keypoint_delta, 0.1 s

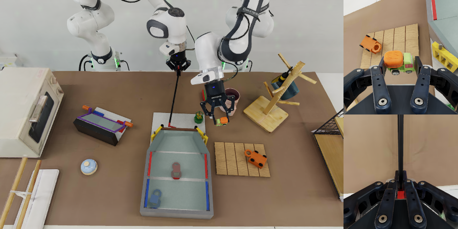R 49 837 866, 7 100 -3, -99 8 15, 9. L 213 745 496, 24 69 -69, -94 35 1, 51. Camera 886, 1 82 58, 100 -1 0

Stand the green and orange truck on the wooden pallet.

R506505494488501505506499502 L526525477545460478471495491
